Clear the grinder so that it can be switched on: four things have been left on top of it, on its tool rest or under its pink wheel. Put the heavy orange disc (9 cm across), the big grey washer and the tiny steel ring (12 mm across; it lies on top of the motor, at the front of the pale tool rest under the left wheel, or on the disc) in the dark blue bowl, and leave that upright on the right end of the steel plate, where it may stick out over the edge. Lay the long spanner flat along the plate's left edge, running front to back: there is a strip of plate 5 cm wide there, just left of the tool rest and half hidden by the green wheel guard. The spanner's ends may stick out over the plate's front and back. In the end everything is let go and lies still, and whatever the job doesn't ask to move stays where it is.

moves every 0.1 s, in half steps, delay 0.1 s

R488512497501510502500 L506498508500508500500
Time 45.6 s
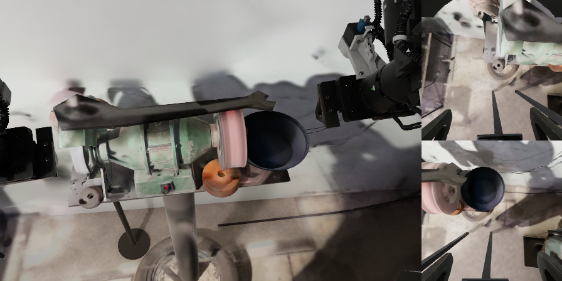C552 R557616354490589545598501520094 L430615324489586549598500521094

R476522496503518505500 L512496517500516502500
R461538493508532510494 L525494533499530504491
R452536493517544514494 L536488546501542504491
R453536497524554518494 L548484550505552505491
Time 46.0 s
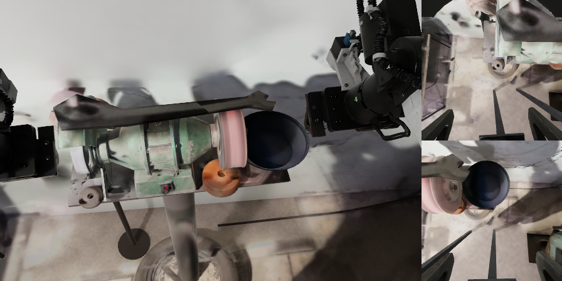C552 R551624351490590542599504514089 L432616328492587548599502513085

R457532506528560521500 L552484549507556506495
R462532514531562526495 L554484548507558506493
R463534516532562530500 L555482552509558506495
R463534516533560533495 L557484555511558507493
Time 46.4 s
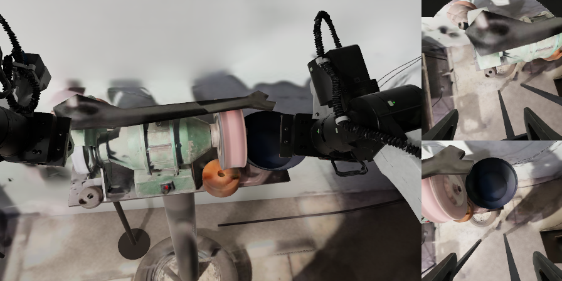C552 R543633348493587549599510496084 L437615334500587550599505490078

R463530516535560535500 L557488553511558507495
R461528515536558537500 L557486553515558508494
R461530515537558542500 L556484557517558508500
R462530514537556544495 L556484559520558509495
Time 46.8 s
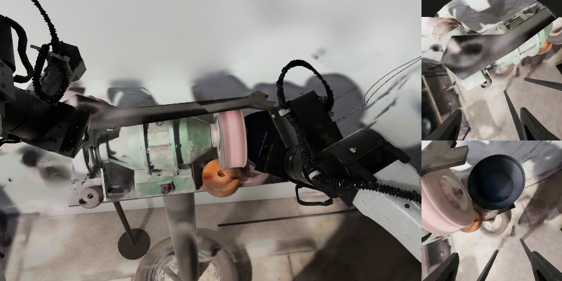C552 R535644347494581559594524477080 L444616341510586549593509465070

R462530514539554544495 L557484561522556509500
R459530515538552546495 L558488559522556509500
R457530515540550549500 L559486561522558509500
R457530515539548550500 L559488561522558509495
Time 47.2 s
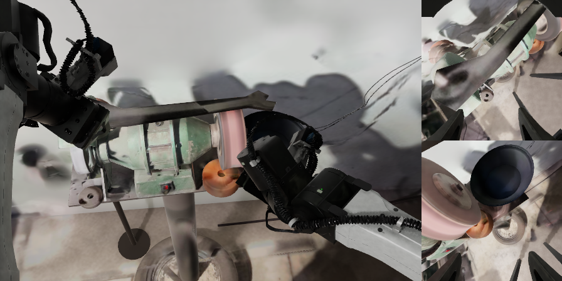C552 R528655345494572569583542463074 L451617348518585550581516443066

R455534516539546552500 L560492559520558509495
R455536516537544554495 L560498558519558509495
R455534516538542556495 L561500556517558508500
R457530517538538556500 L559508553512560509500
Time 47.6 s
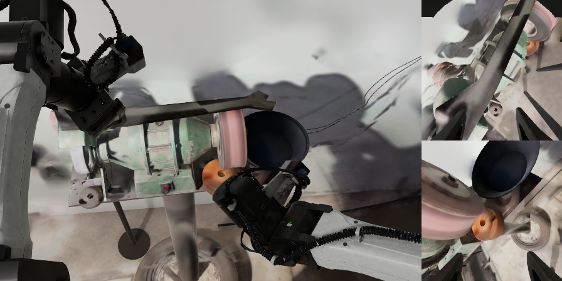C552 R519668344493561579565563457069 L459619357527584548560524424059

R459530517538536558500 L558516551506560508500
R465526516536532556500 L558530543501556506500
R467524517534530555500 L559548528491554504500
R474518514532526555495 L551548510488542499500
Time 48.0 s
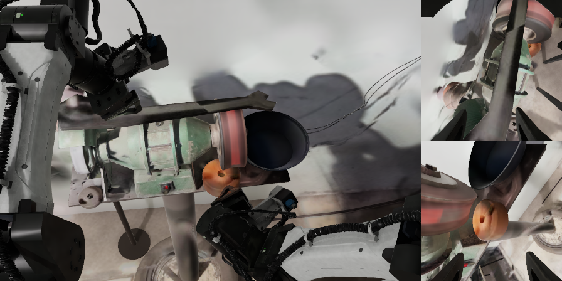C552 R514677344492551585549577458069 L464623367533584544540530413059

R476514513532524555495 L543540500486530497500
R482512514531522553500 L529520489491518496500
R482508516529522550500 L524504487493512494500
R482502523528520546500 L520498486496510493500
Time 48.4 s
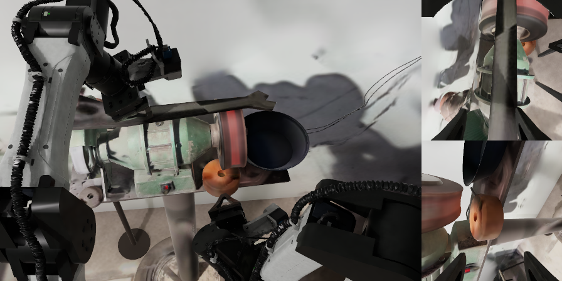C552 R510686345491541591530588463065 L468629369536586536529526408059

R483496527525516541500 L517498488496508493500
R485492527521514534500 L517498488496508493500
R488486524518512529500 L517498488496508493500
R490482524515512524500 L517498488496508493500
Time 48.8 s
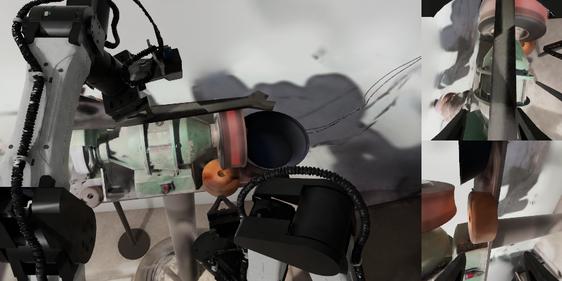C552 R507690347489532594515594470065 L468629369536586536528527408059

R494486525514512520500 L517498488496508493500
R498490526513512515500 L515498487494506492500
R500496527510510511500 L515498487494506492500
R500496525510510509500 L514498491495506495500
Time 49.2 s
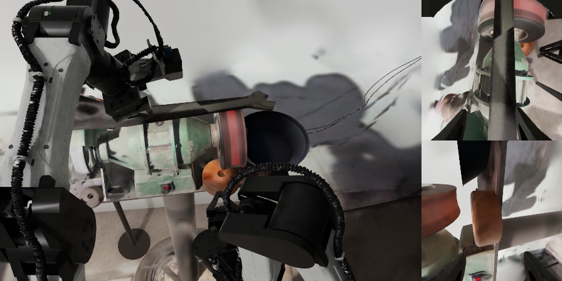C552 R506690349489528595508596473065 L469628369537586536527527408059

R499494522509508506500 L512502493495506495500
R499494514507506504500 L512504493495504497500
R502492511506506501500 L512504493495504497500
R502494509504506499500 L510506494495504497500
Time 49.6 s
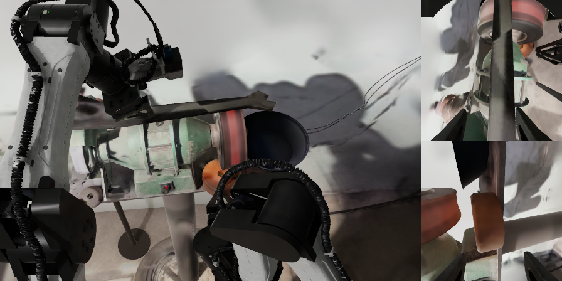C552 R506690351490525596503597475065 L469628369538585536527527407059

R504498507503506497500 L510506494495504497500
R504498507503506497500 L510506494495504497500
R504498507503506497500 L510506494495504497500
R504498507503506497500 L510506494495504497500
R504498507503506497500 L507504496495504497500
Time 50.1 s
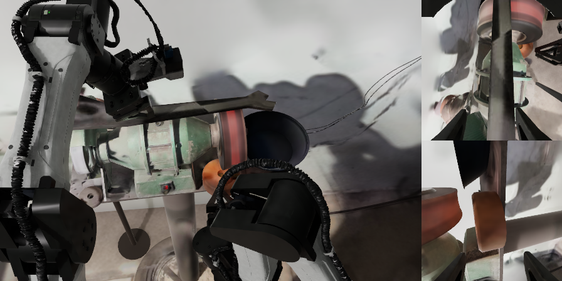C552 R505690352490525596502597475065 L469628369538586535527526407059

R507498506503506497500 L507500496
R507500506503506497500 L505498497
R507500506503504497500 L503498497
R507500506503504497500
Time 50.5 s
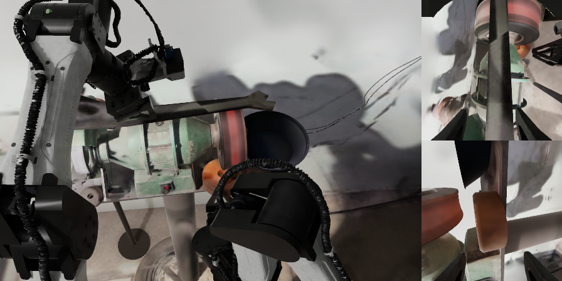C552 R505690352491525596502597475065 L470628368539586533526524406059

R505500505
R503500503
R503500503
R503500503
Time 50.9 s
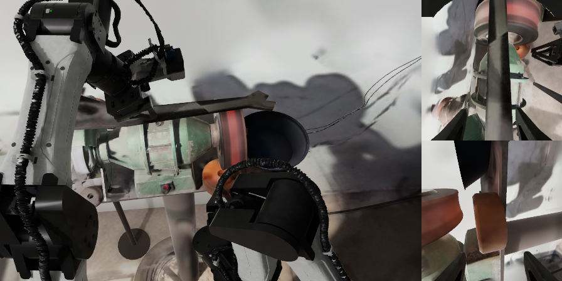C552 R506690352491524597502597476065 L470628368540586533526524406059

R503500503
R503500503
R503498503
R501498502
hold
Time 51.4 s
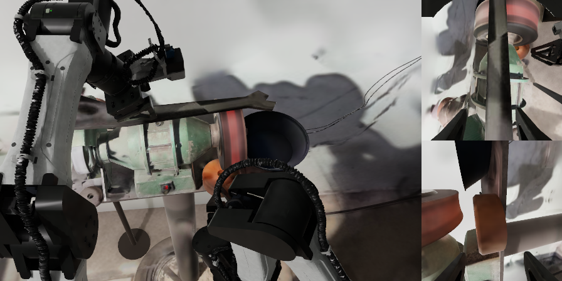C552 R506690352492524597503597476065 L470628368540586533526524406059

hold
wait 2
R503500507 L504506499498500500495
R503502515500502500500 L506512499497500497495
R503502521502504500495 L511518498493500496500
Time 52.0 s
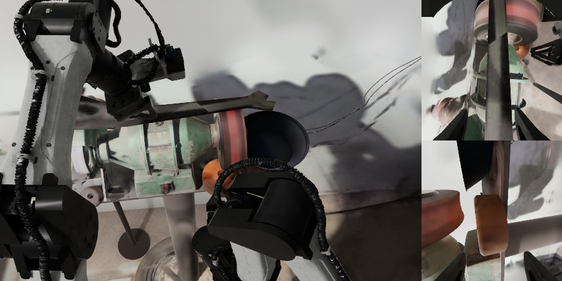C552 R506690353493523597503597477065 L471628368540586532525524406056

R501502523502504500495 L511526498490500498500
R499502520 L511532498488500497500
R500502518502500500500 L511532498488498497500
R497502514 L507526496488498497500
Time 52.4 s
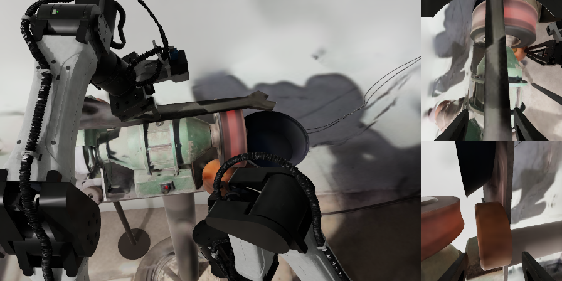C552 R508690357497522598502598478060 L472630368541586530524522405054

R493504511501498502500 L505526495488498497500
R493500513 L505526495488498497500
R492502515 L505524495488496497500
R495502513500498502500 L508522494488496497500
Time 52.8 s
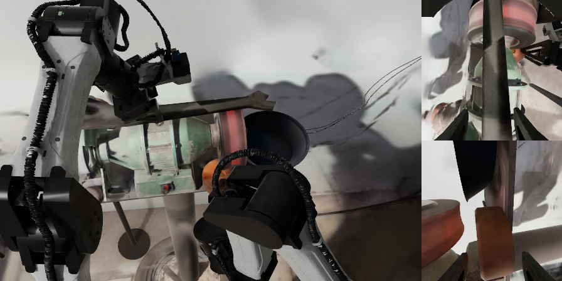C552 R509690359500520598501598480060 L473633369542586528523519405054

R489502510 L506522493488496497495
R488504505500494502500 L504520493488496497495
R491504504500494502500 L501518494490496498500
R491506502498494501500 L499516494490496498500
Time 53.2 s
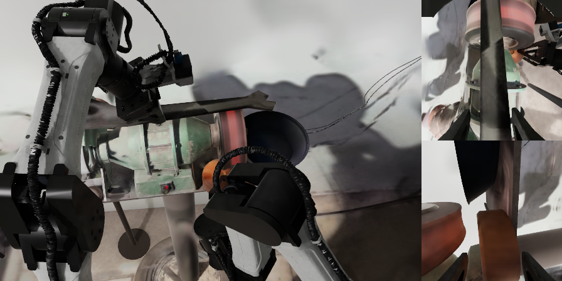C552 R509690361500520598501598480060 L474634369543587526523517404050

R489502502498494501500 L499512494492496498500
R489502502498492501500 L499512494492494498500
R490502500498492501500 L499510494494494499500
R490502500498492501500 L499510494494494499500
R488502499498492501500 L499510494494494499500
R488502499498492501500 L499508494494496499500
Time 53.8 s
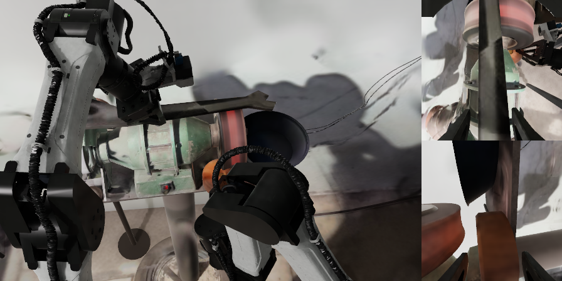C552 R509690361501519598501598481060 L474635368543587525523516404050

R488502499498492501500 L499506494494496499500
R488502499498492501500 L499504496
R488502499498492501500 L499504496
R490502500498494501500 L499504496
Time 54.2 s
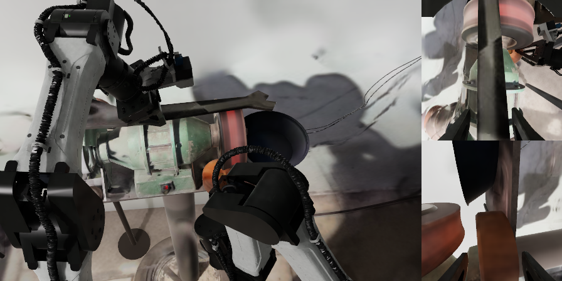C552 R508690361500520598501598480060 L474635368543587524523515404050

R492502498 L499504496
R496500499 L499504496
L499504496
L499504496
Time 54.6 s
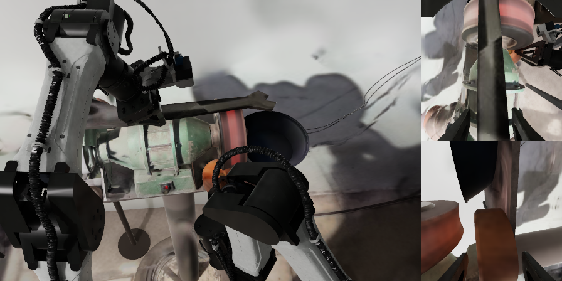C552 R508690361499520598501598480060 L474635368543587524524515404050

hold
hold
hold
hold
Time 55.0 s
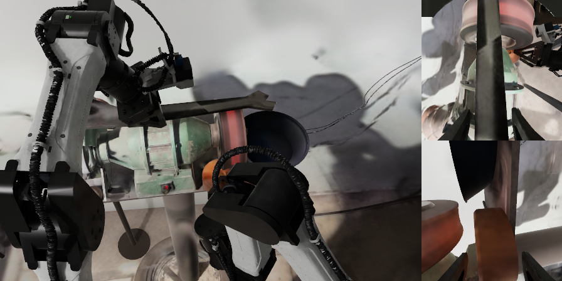C552 R508690361498520598501598480060 L474636368543587523525513404050

hold
R500500500500500500460 L498498500502500500460
R500500500500500500460 L498498500502500500460
R500500500500500500460 L500496500502500500465
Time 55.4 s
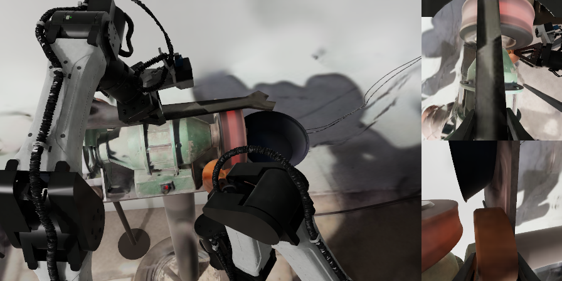C552 R507691361498520598501598480040 L474636368543587523525513404036

R500498500500500502462 L500496500502500500464
R500498500500500502462 L500496500502500500464
R500498500500500502462 L498496500
L500496500
L500496500
R497482503506502508490 L503482505507502497490
R496464509511506515490 L508468508514502495490
R496464509511506515490 L508468508514502495490
R496466507511504515490 L506468508514502495490
R496466507511504515490 L507470506512502495490
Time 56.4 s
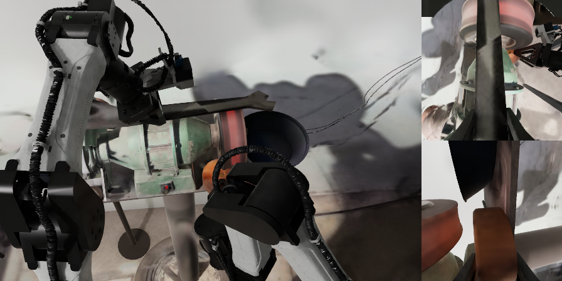C552 R507691361498521598501598479039 L474636368543587523525513404036

R496466507511506515490 L507470506512502495490
R496466507511504515490 L507470506512502495490
R496466507511506515490 L507470506512502495490
R496466507511504515490 L507470506512502495490
R496466507511504515490 L507470504512502495490
R496466507511504515490 L507470504512502495490
R496466507511504515490 L507472504512502495490
R496466507511506515490 L507472504511502496490
R496466507511504515490 L507472506511502496490
R496468507511504515490 L505472505511502496490
R496468507511504515490 L505472505511502496490
R496468507511504515490 L505472505511502496490
R496468507511504515490 L505472505511502496490
R496468507511504515490 L505472505511502496490
R496468507511504515490 L505472505511502496490
R496468507511504515490 L505474505511502496490
R496470507509504513490 L503476505511502498490
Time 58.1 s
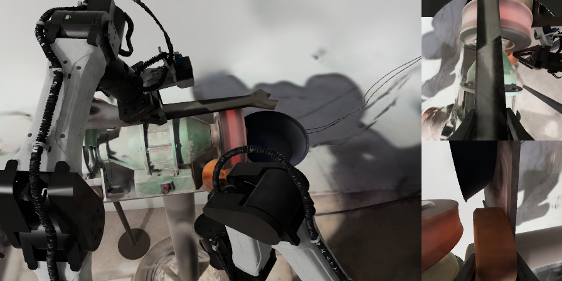C552 R507690361498520598501598480038 L475635368545586523525513404036

R499474506509504513490 L499478506510500500490
R499478506508504510490 L497482505510500502490
R499482506508504508490 L496484507510500502490
R499482506508504508490 L496484507510500502490
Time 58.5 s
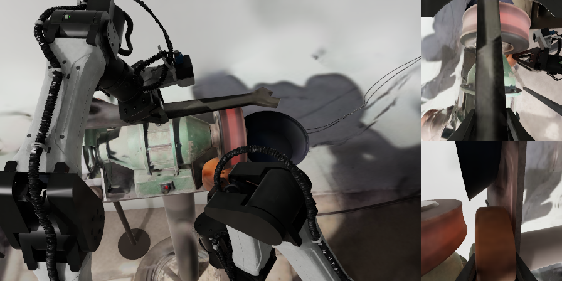C552 R507689361498519598499598481037 L476634367547585523524513404036

R499482506508504510490 L496484507508500502490
R499482506508504510490 L496486507507500504490
R499482506508504510490 L496486507507500504490
R499482504508504510490 L497492505505500503490
R499482504508504510490 L495496503
R499482506508504510490 L495496503
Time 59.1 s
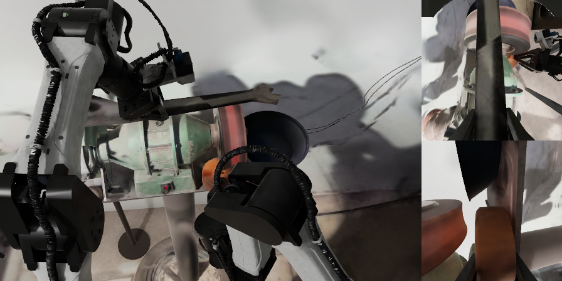C552 R507689361498519598499598481037 L476633368547585525524515404036

R497476505508504510490 L492484500509496504490
R497472505509502513490 L490470500515492506490
R497472505509502513490 L477448493523482506490
R497474505509502513490 L464432487527470506490
R497474505509502513490 L447436488523458506490
R497474505509502513490 L436446493519448505490
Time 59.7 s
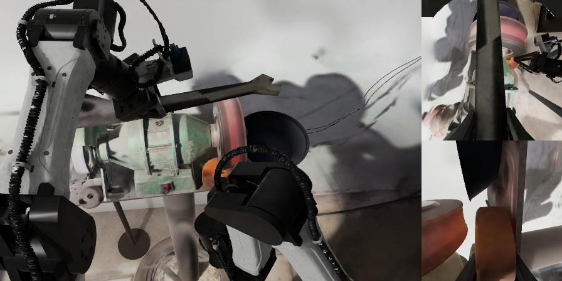C552 R507689361498519598499598481036 L475623362546581536532523408036

R497474505509502513490 L421470502510442502490
R497474505509502513490 L414490508502438500490
R497474505509502513490 L410500514499436498490
R497474505509502513490 L408504513499436498490
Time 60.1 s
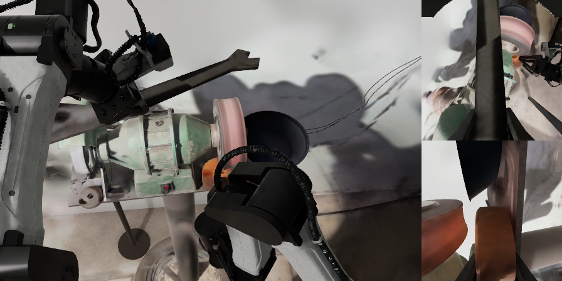C552 R507689361498519598499598481036 L466618358538580547554521419036

R497474505507502512490 L407500513501438496490
R497476505507502512490 L405494512505438495490
R497478505508502510490 L402492514505438495490
R497482503508502510490 L400494513505438495490
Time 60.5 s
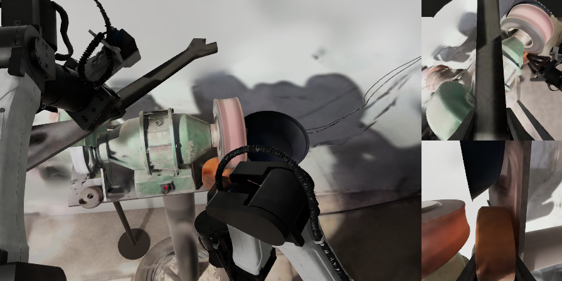C552 R507688361498518598498598481035 L456617355530580553576514436036

R497482503508502510490 L398498515505440495490
R497482503508502510490 L394502512505440495490
R497482503508502510490 L388504512505440495490
R495482503508502510490 L384502513506440493490
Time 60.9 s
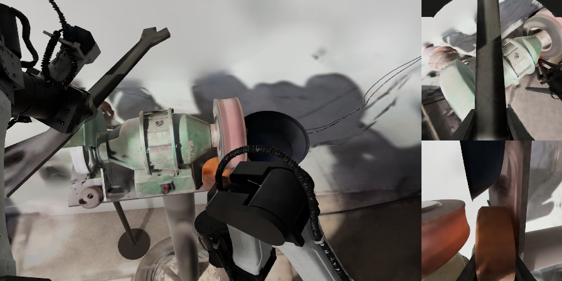C552 R507688361498518598498598481035 L445617353523579557589507455036

R497482503508502510490 L411500518506456499490
R497482503508502510490 L411504518507460497490
R497482503508502510490 L406508517505462497490
R497482503508502510490 L409510518505464497490
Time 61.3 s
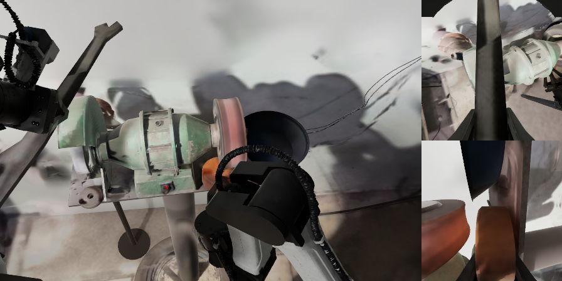C552 R507688361498518598498598481035 L434617352515578560597500476036

R497482503508502510490 L397516519503464495490
R497482503508502510490 L398524523502468490490
R497482503508502510490 L391532527503468488490
R497480503508502510490 L412530533502476492490
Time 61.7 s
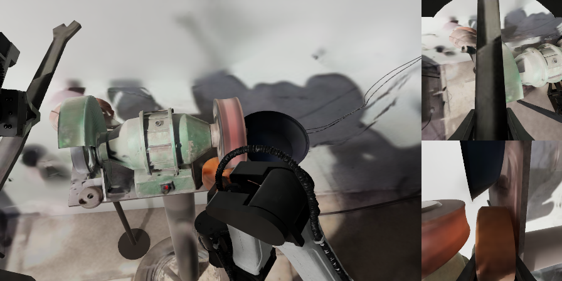C552 R507688361498518598498598481035 L422617349510578562599494492036

R497482503508502510490 L416540542502480492490
R495482503508502510490 L419546547504482491490
R495480503508502510490 L410556551505482489490
R497480503508502510490 L420548545504484493490
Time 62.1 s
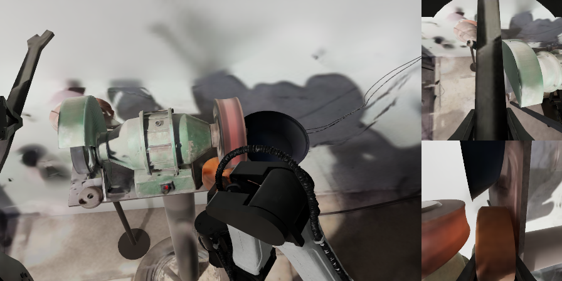C552 R507688361498518598498598481035 L412623351511578562599484503036

R497482503508502510490 L431562547501486494490
R495482503508502510490 L447572551502490492490
R497482503508502510490 L448588555500490490490
R497480503508502510490 L452584546498492491490
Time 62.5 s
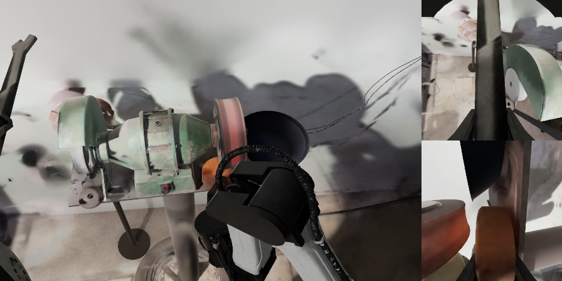C552 R507688361498518598498598481035 L406629355512577563597479508036

R495482503508502510490 L457598543496492491490
R497482503508502510490 L463602543496492491490
R497482503508502510490 L468612548496492489490
R497482503508502510490 L471594543496494491490
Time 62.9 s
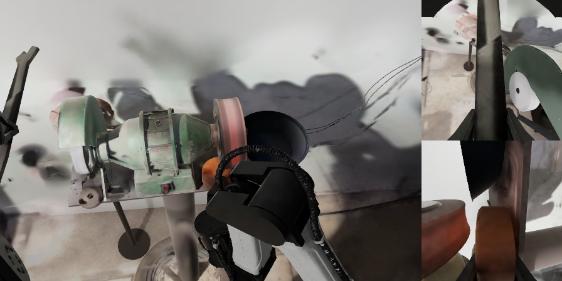C552 R507688361498518598498598482035 L404640359515577561596472511036

R495480503508502510490 L480600542496494491490
R497482503508502510490 L490602543496496491490
R497482503508502510490 L496612544496496489490
R495482503508502510490 L507620549495498488490
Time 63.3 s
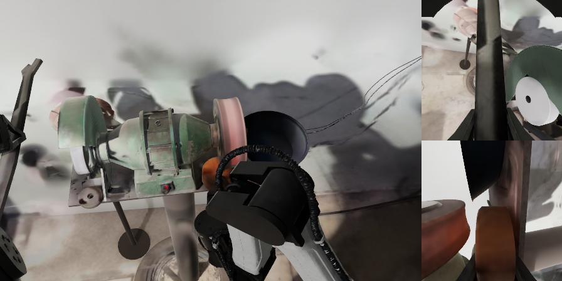C552 R507688361498518598498598482035 L403650363518578560594467513036

R495480503508502510490 L519622548495500488490
R495480503508502510490 L524614545496500489490
R495482503508500510490 L527606543498498491490
R495482503508500510490 L524598539499498496490
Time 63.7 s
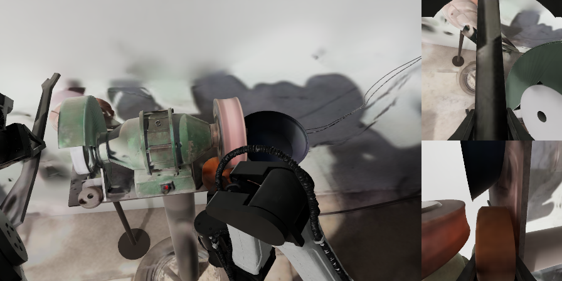C552 R507688362498518598498598482035 L408662367524578558592462513036

R495480503508500510490 L520592536499496498490
R495480503508500510490 L510576527
R495482503508500510490 L505570522
R495482503508500510490 L502568519498496500490
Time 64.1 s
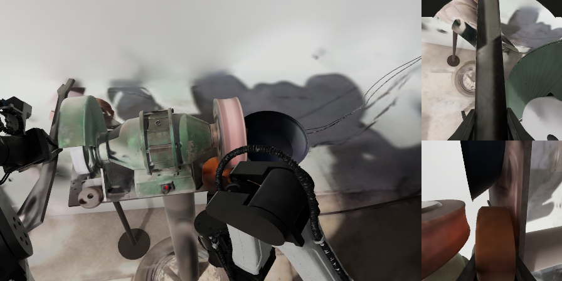C552 R507688362498518598498598482035 L412669370526577558591460513036

R495480503508500510490 L505570515
R495480503508500510490 L507570514
R495482503508500510490 L508570510
R495482503508500510490 L504564509
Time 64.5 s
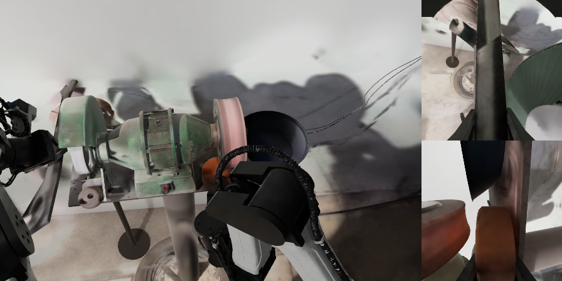C552 R507688362498518598498598482035 L414672372526576559590459513036

R495480503508500510490 L502564509
R495480503508500510490 L502564509
R495482503508500510490 L504564509496498501490
R495480503508500510490 L501562506493498503490
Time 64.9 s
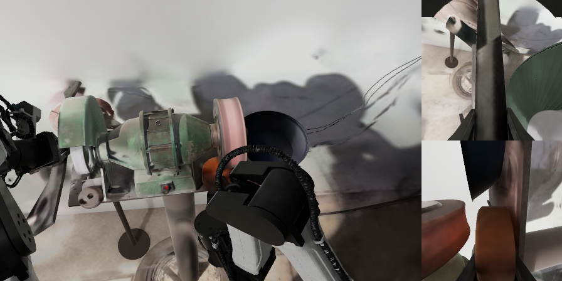C552 R507688362498518598498598482035 L416674373527576559590459513036

R495482503508500510490 L499556506493498503490
R495482503508500510490 L495552503493496503490
R495480503508500510490 L493550503493496503490
R495480503508500510490 L493550503495496503490
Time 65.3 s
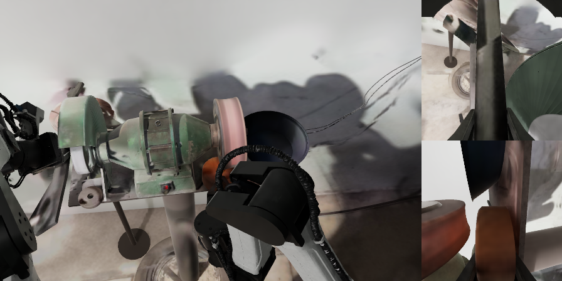C552 R507688362498518598498598482035 L416675373527576559590458512036

R495482503508500510490 L493550503495496503490
R495482503508500510490 L493550503495498503490
R495480503508500510490 L493550503493498503490
R495482503508500510490 L493550503493498503490
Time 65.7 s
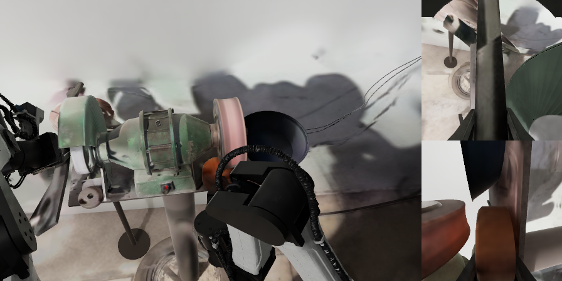C552 R507688362498518598498598482035 L416675373527576559590458513036

R495482503508500510490 L493550503493498503490
R495482503508500510490 L493548503493498503490
R495480503508500510490 L493548503495496503490
R495482503508500510490 L493548503493496503490
R495480503508500510490 L493548503495498503490
R495480503508500510490 L494548501495498503490
R495480503508500510490 L494548501493498503490
R495480503508500510490 L494548501493498503490
R495482503508500510490 L494548501493498503490
R500500500500500500490 L500500500500500500490
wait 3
L496502501
L496502501
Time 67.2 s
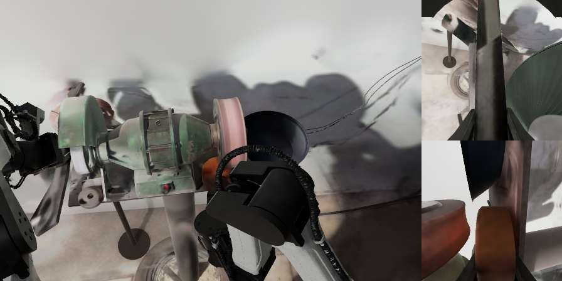C552 R507688362498518598498598482035 L417675373528576559590457512036

R500496500 L498510501
R500492500498500501490 L500518502
R500488500496500501490 L499528504499500504490
R500486500494500501490 L501538504
R498482500491500502490 L503550505499500506490
R498478500491500504490 L504560507497502505490
R498476500492500506490 L503568507496500507490
